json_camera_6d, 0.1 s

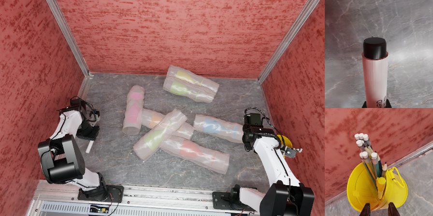R 495 174 809, 84 28 47, -32 95 1, 21. L -351 153 934, -1 55 83, 98 17 -10, 16. Camera 941, 0 -53 -85
{"right": {"position": [0.495, 0.174, 0.809], "rotation": [0.444, 0.159, -0.882, -0.324, 0.946, 0.008], "gripper": 0.021}, "left": {"position": [-0.351, 0.153, 0.934], "rotation": [0.196, -0.818, 0.542, 0.981, 0.166, -0.103], "gripper": 0.016}}

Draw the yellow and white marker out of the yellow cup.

{"right": {"position": [0.507, 0.179, 0.814], "rotation": [0.430, 0.175, -0.885, -0.349, 0.937, 0.016], "gripper": 0.020}, "left": {"position": [-0.350, 0.159, 0.946], "rotation": [0.197, -0.822, 0.535, 0.980, 0.167, -0.104], "gripper": 0.000}}
